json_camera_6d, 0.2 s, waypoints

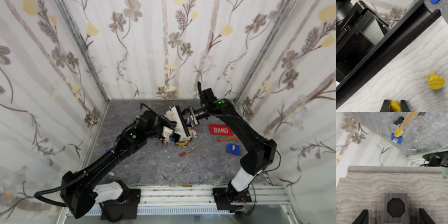R 67 52 733, -87 38 32, 34 92 -17, 55. L 33 64 715, 77 -15 62, -15 90 40, 14. Camera 893, 1 -64 -77
{"right": {"position": [0.067, 0.052, 0.733], "rotation": [0.363, 0.036, 0.931, 0.341, 0.925, -0.168], "gripper": 0.055}, "left": {"position": [0.033, 0.064, 0.715], "rotation": [0.625, 0.401, -0.670, -0.150, 0.904, 0.401], "gripper": 0.014}}

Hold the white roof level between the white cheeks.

{"right": {"position": [0.067, 0.055, 0.737], "rotation": [0.386, 0.039, 0.921, 0.344, 0.921, -0.183], "gripper": 0.055}, "left": {"position": [0.033, 0.064, 0.715], "rotation": [0.624, 0.406, -0.668, -0.154, 0.902, 0.404], "gripper": 0.000}}
